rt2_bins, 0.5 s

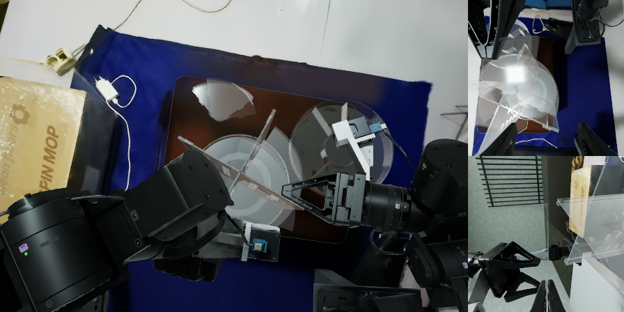R 208 -115 359, 13 96 -23, -6 -22 -97, 4. L 154 -23 363, 0 -50 -87, -99 9 -5, 64. Camera 174 -38 835, 16 1 -99, 5 -100 0

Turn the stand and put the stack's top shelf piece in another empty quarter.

0 159 98 120 135 127 101 255 131 129 122 128 133 169 83
